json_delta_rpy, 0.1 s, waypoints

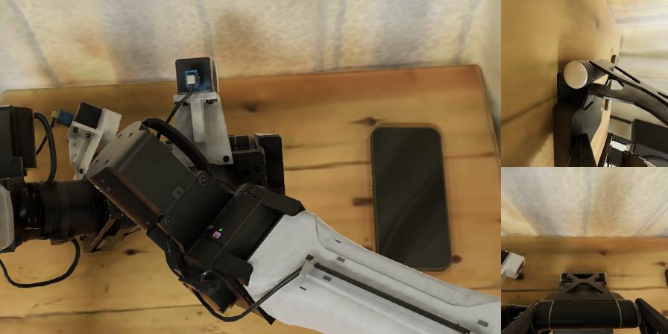R 364 41 121, 74 -3 -67, 0 -100 4, 88. L 346 88 30, 17 -89 -43, 6 -42 90, 0. Camera 55 23 807, 39 -2 -92, -6 -100 0

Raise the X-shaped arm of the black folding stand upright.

{"right": {"position": {"x": 24.2, "y": 2.5, "z": 2.0}, "rotation": {"roll": 1.3, "pitch": 12.2, "yaw": -0.8}, "grip": 0.86}, "left": {"position": {"x": -3.8, "y": 4.0, "z": -13.5}, "rotation": {"roll": 3.5, "pitch": 2.9, "yaw": 0.9}}}
